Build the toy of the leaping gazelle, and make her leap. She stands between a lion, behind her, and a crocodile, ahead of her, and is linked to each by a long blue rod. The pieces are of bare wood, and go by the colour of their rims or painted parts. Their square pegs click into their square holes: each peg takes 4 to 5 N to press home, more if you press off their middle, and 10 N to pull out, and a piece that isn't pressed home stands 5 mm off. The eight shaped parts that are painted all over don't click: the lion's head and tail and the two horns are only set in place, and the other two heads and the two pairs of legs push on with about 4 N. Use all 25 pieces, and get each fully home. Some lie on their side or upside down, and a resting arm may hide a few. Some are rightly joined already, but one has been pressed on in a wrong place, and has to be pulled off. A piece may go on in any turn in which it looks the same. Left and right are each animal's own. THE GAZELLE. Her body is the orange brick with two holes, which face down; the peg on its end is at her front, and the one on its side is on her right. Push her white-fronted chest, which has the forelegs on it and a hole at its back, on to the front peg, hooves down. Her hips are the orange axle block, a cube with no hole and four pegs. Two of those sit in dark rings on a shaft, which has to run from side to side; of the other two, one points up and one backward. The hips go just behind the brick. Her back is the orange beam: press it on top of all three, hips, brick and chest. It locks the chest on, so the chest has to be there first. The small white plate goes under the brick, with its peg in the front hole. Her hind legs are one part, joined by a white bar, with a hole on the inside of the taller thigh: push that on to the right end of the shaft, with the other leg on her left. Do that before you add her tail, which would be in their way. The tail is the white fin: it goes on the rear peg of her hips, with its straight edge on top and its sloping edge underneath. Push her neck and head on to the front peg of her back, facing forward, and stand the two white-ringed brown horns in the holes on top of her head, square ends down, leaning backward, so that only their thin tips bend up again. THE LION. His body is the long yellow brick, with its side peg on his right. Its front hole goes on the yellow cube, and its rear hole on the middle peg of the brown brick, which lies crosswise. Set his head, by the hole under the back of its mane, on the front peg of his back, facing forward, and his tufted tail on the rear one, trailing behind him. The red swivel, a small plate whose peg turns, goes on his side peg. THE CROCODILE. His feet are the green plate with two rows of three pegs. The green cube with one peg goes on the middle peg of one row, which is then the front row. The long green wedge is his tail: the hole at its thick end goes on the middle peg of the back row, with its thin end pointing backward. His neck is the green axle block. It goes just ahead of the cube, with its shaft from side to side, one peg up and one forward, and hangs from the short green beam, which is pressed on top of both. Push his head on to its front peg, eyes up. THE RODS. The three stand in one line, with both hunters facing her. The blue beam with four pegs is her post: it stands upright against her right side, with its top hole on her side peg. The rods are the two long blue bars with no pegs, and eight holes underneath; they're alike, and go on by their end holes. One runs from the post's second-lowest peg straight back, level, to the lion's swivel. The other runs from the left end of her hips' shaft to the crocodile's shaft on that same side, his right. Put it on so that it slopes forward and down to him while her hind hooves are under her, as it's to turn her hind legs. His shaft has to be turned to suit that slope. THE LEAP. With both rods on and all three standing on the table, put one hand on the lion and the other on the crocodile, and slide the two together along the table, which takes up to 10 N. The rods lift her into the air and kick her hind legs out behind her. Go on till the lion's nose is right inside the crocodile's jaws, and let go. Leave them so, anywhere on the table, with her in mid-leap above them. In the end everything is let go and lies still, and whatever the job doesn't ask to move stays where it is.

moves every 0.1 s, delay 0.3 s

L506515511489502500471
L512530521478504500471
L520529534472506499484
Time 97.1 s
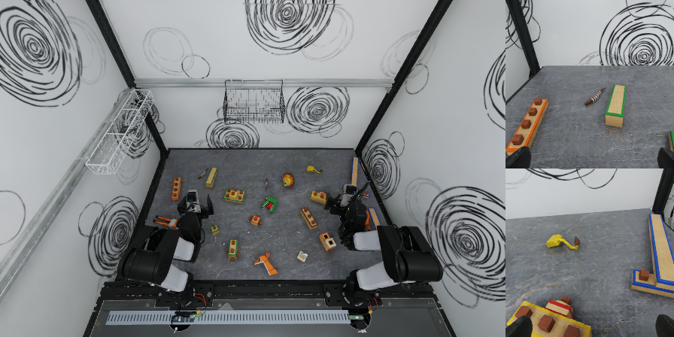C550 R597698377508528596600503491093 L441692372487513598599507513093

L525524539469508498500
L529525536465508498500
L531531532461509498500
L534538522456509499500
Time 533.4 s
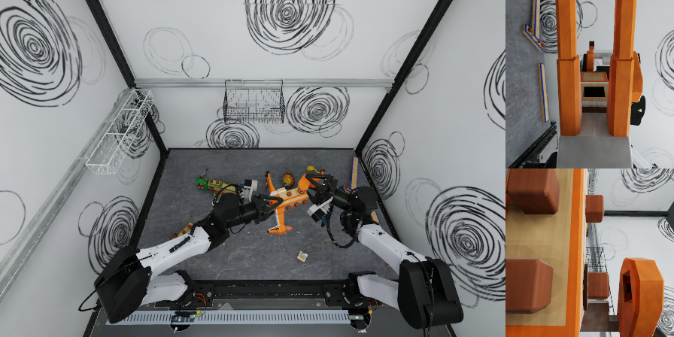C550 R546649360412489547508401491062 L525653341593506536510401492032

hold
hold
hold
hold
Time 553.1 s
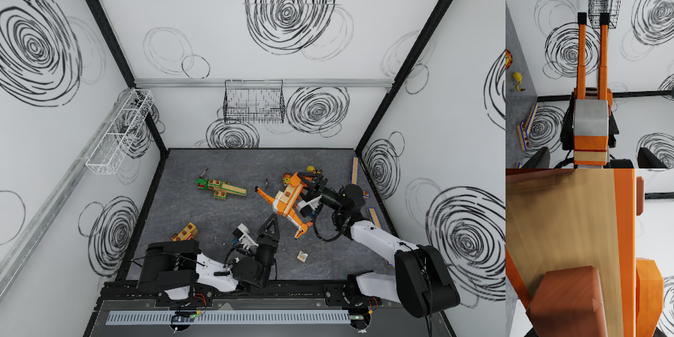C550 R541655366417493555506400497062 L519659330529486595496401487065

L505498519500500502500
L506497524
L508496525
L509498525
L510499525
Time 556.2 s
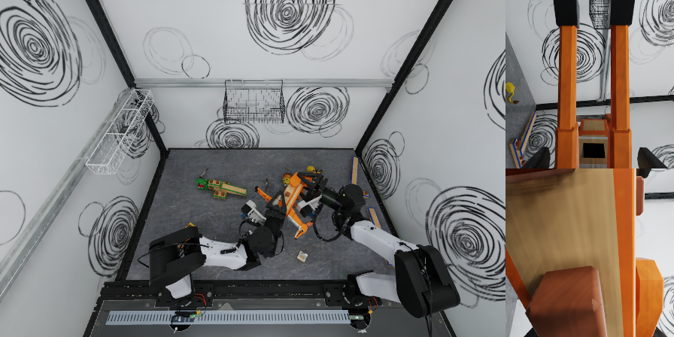C550 R541655366417493555506400497062 L525657350529488595499401487065

L500500500500500500460
L500500500500500501472
L500500500500500500487
L500499500500500500487
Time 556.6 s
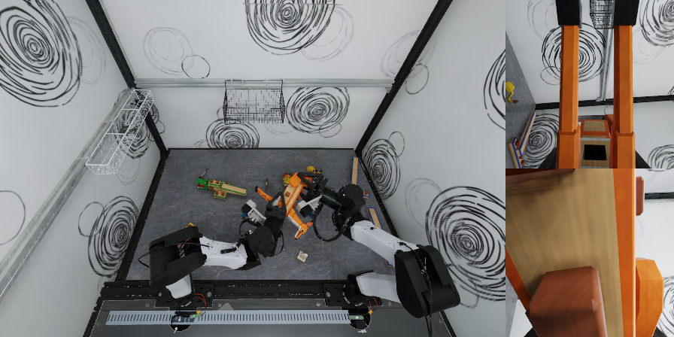C550 R541655366417493555506400497062 L526657350530488595499401488032

L500499500500500500487
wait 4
R501498501503500497490
R503497501507500495490 L500499499
R503495501510499492490
R503495500512498491490
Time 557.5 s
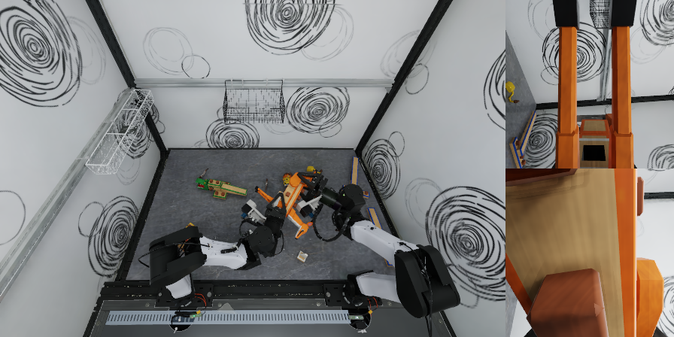C550 R541655366417494555506400498062 L526657350530488595499401488032

R503495500512498490490
R502496499512498490490
R501498499509497492490 L497500501501503501490
R501500499506496495490 L496499502501507501490
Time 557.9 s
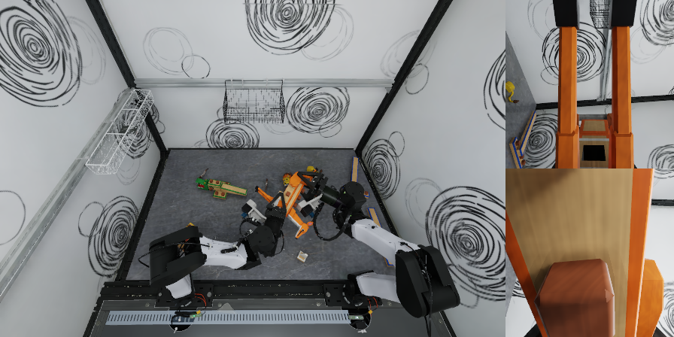C550 R542654367416495553499401490062 L526657350530488595499401488032

R500502499503494496490 L495499505501513502490
R498503498502492497490 L493499505501516503490
R496504499501491497490 L492500507501519503490
R496505498500490497490 L493501507501520503490
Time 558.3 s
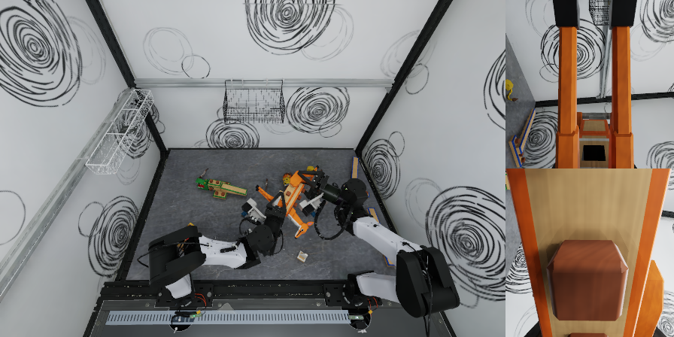C550 R542652367414496551494402484062 L526656351535487593499401487032

R497505498500490497490 L495501506501521502490
R497505497500489497490 L496500505500521502490
R498506496500491497490 L497501502500516501490
R497506496499492497490 L497501501500514501490
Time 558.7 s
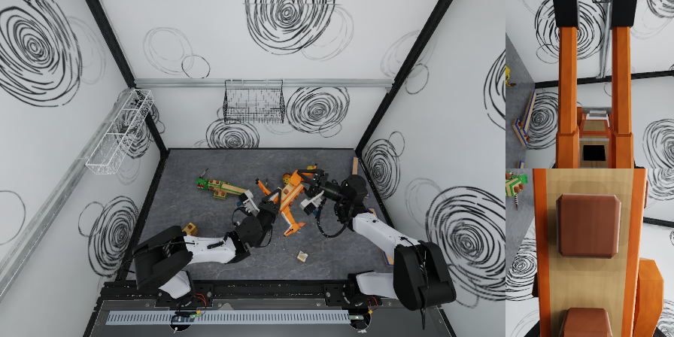C550 R541652368411497546494402483062 L524656354551487585499401486032

R497508496499492497490 L497498501501515500490
R498509498498493498490 L498495499501514500490
R499509499498494498490 L499496498501514500490
R499508499498494498490 L500496498501514500490
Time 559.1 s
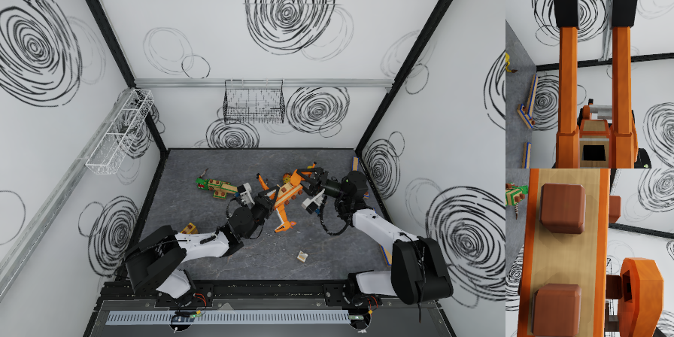C550 R541651368408498538494402481062 L523657357565490575500401487032

R499507499499495498490 L500495497502511499490
R500506500499497498490 L501494495502507499490
R501506500 L502494494502504499490
R501507501 L500493496502502498490
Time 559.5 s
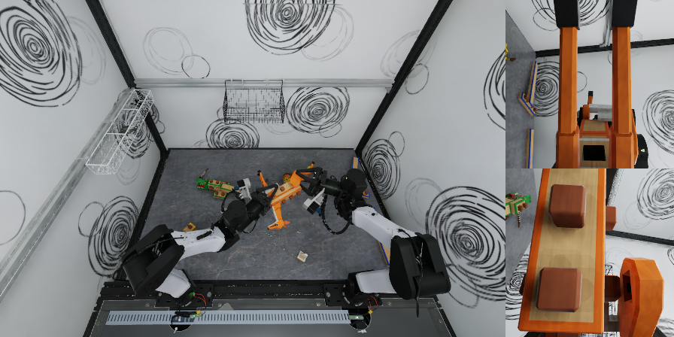C550 R540652367406499533495402482062 L522657359573491568500401487032

R501509501 L499489497503501497490
R501508501 L499489497503501497490
R501508502 L499489497503501497490
R501508502 L499488497503501497490
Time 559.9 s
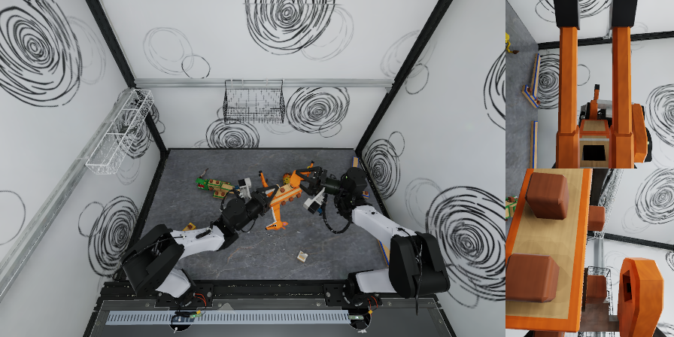C550 R540651367405499532495402481062 L523659358575494565501401489032

R501508502 L499488497503501497490
R501508502 L498488497503501497490
R501508502 L498488497503501497490
R501508501 L498488497503501497490
R501507502 L499488497503501497490
R501507502 L498488497504501497490
R501507501 L498488498504500497490
R501507502 L498488498504500496490
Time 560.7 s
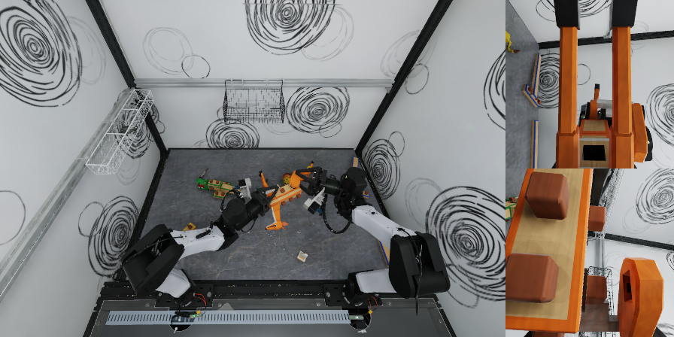C550 R540651367405499532495402481062 L523659358576494565501401489032

R501507502 L497487499504499496490
R501507502 L497487499504499496490
R501507502 L497488499504499496490
R501507502 L497488499503499496490
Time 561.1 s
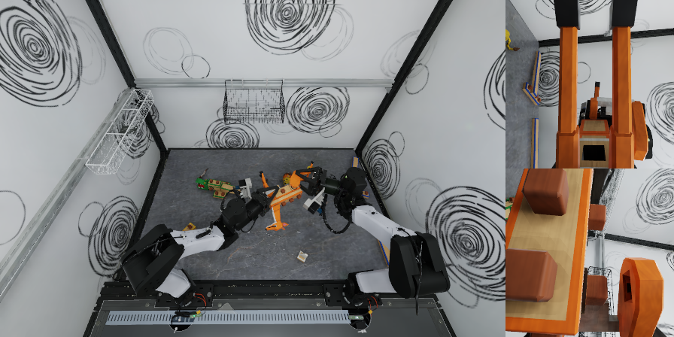C550 R540651367405499532494402481062 L524659358576494564501401489032

R501506501 L497488499504499496490
R501505501 L497488499504499496490
R501504500 L497487499504499496490
R501503500 L497487499504499496490
R500503500 L497488499504499496490
R500503500 L497487499504499496490
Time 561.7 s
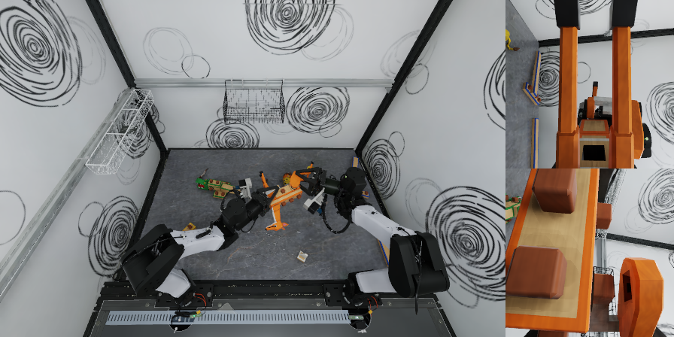C550 R540652367405500532494402482062 L524659358576494564501401489032

R500503500 L497488499503499496490
R500494496501502501490 L497488499504499496490
R500486492503505503490 L497487499504499496490
R501480489505507504490 L497488499504499496490
R503476488506509505490 L497487499504499496490
R502477488506510505490 L497488499504499496490
R501479488505509505490 L497488499503499496490
R502481488504510506490 L496488499503499497490
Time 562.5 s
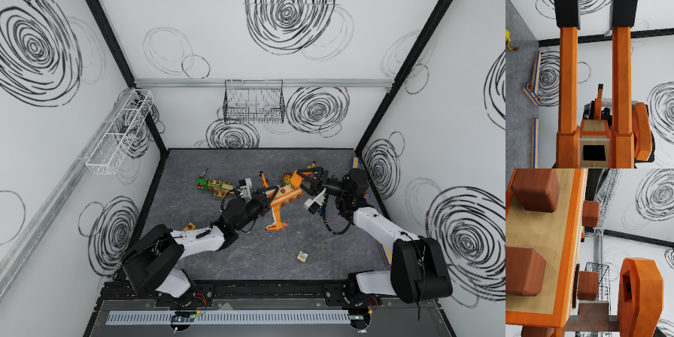C550 R541649366407498536494402479062 L524659358576494564501401489032

R504481490503511506490 L497488499503499497490
R503488494502509505490 L497487499504499496490
R503494498500506503490 L496486499504499496490
R502510505495507502490 L496485499504499496490
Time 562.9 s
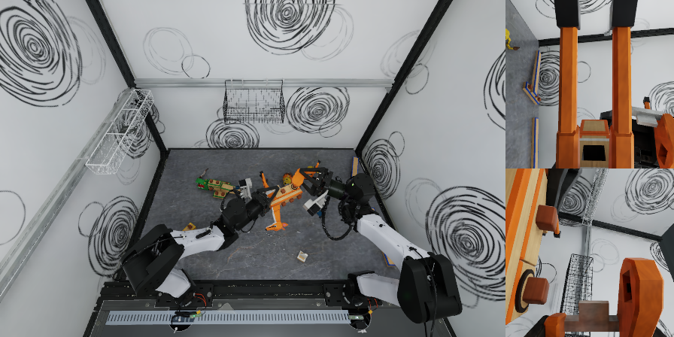C550 R541641362410491543496404471062 L524659358577495564502401490032

R502519508491508502490 L496485499504499496490
R502524509489509502490 L496485499504499496490
R501524509489508502490 L496485499504499496490
R501518507491507502490 L496485499504499496490
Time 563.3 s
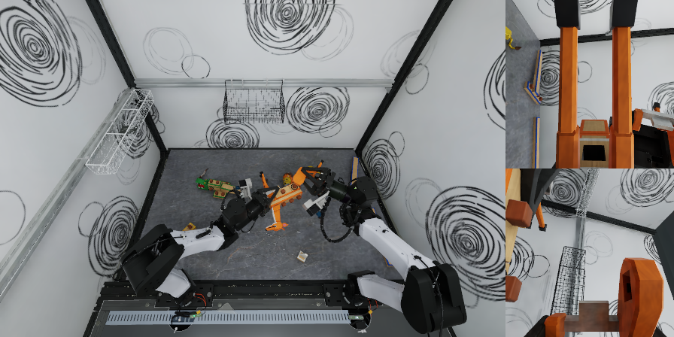C550 R542640362413489548496404471062 L524660358577495564502401490032

R501517507492506502490 L496486499504499496490
R501516505492506502490 L497488499504499496490
R501516505492505501490 L498491500503499497490
R500518504492505501490 L498492500503499497490
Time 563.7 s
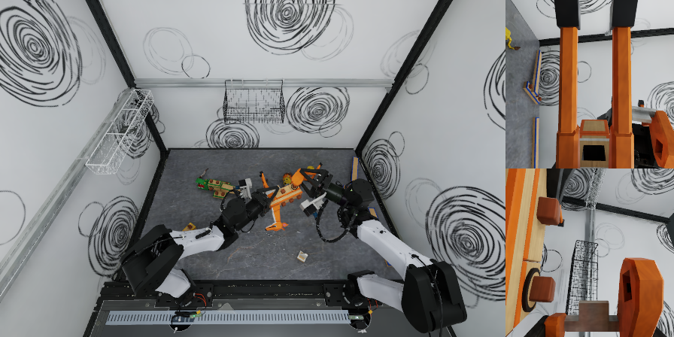C550 R542644364416492553496403478062 L523658357576494564501401489032

R500519504492504501490 L498493500503499497490
R499520503491504501490 L498493500503499497490
R499517502493503501490 L498494500502499498490
R499512500495503501490 L499496500
